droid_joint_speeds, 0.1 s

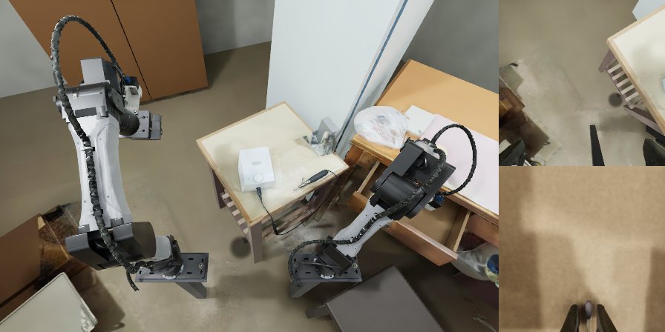R joints -45 106 69 -52 16 84, 200 -495 37, -19 -21 -96, -78 63 1, 16. L joints 14 76 98 -83 5 12, 274 283 308, 48 3 -88, 2 -100 -3, 93. Camera -171 6 835, 54 -1 -84, 0 -100 1

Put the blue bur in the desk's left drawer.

[-0.01, 0.00, 0.00, -0.01, 0.00, -0.01, 0.82, 0.00, 0.00, 0.00, 0.00, 0.00, 0.00, 0.00]
